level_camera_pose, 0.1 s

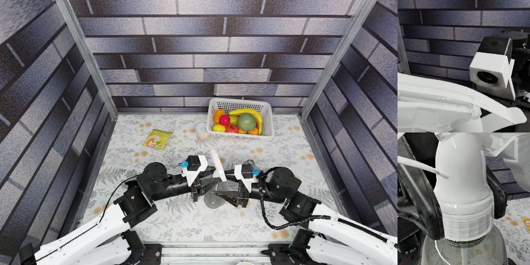R 69 585 272, -98 4 19, 20 3 98, 62. L 57 528 273, 96 0 26, 26 0 -96, 31. Camera 884, 0 77 63, 100 0 0
R517646318402504519520503598062 L514632318596500526526500404031

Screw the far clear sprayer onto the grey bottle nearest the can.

R517646317401504515515502599021 L514631317597499523523501403000
